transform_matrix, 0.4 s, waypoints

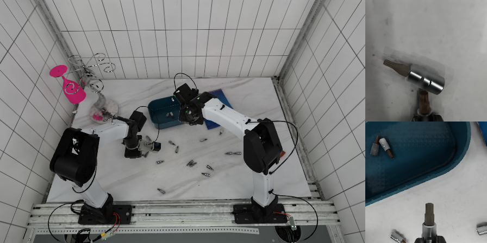R 373 -30 128, 41 11 -91, -11 -98 -16, 11. L 256 208 15, 1 0 -100, -100 -1 -1, 11. Camera -175 -3 909, 57 0 -82, 0 -100 -1
right matrix: 0.905 -0.107 0.411 0.373 -0.165 -0.981 0.107 -0.030 0.391 -0.164 -0.905 0.128; gripper: 0.011
left matrix: 0.010 -1.000 0.012 0.256 -1.000 -0.010 0.000 0.208 0.000 -0.012 -1.000 0.015; gripper: 0.011

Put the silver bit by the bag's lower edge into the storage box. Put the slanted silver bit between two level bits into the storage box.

right matrix: 0.915 0.194 0.353 0.463 0.138 -0.974 0.178 0.017 0.379 -0.114 -0.918 0.106; gripper: 0.000
left matrix: 0.007 -1.000 0.000 0.254 -1.000 -0.007 0.005 0.209 -0.005 0.000 -1.000 0.010; gripper: 0.000
